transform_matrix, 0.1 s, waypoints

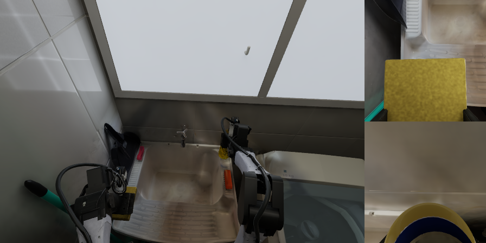R 527 -213 415, 83 0 -56, 0 -100 0, 56. L 173 224 440, 41 0 -91, 0 -100 0, 71. Camera -75 -8 1119, 70 4 -71, 6 -100 1
right matrix: 0.559 0.001 0.829 0.527 0.003 -1.000 -0.001 -0.213 0.829 0.003 -0.559 0.415; gripper: 0.056
left matrix: 0.912 0.001 0.411 0.173 -0.001 -1.000 0.004 0.224 0.411 -0.004 -0.912 0.440; gripper: 0.071

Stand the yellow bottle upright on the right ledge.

right matrix: 0.567 0.003 0.824 0.527 0.003 -1.000 0.001 -0.213 0.824 0.002 -0.567 0.416; gripper: 0.086
left matrix: 0.910 0.004 0.416 0.173 0.001 -1.000 0.008 0.224 0.416 -0.007 -0.910 0.431; gripper: 0.065
